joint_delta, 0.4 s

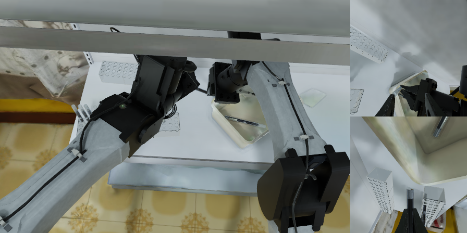R joints 10 133 129 -69 -17 95, 502 -95 129, 22 34 -91, -96 -7 -26, 8. L joints -30 102 87 -17 -10 -58, 471 -15 251, 81 -28 -52, 18 -71 68, 41. Camera 120 -18 711, 46 3 -89, 6 -100 0

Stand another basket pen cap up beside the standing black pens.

R497451483510497500493 L496492479504508499501
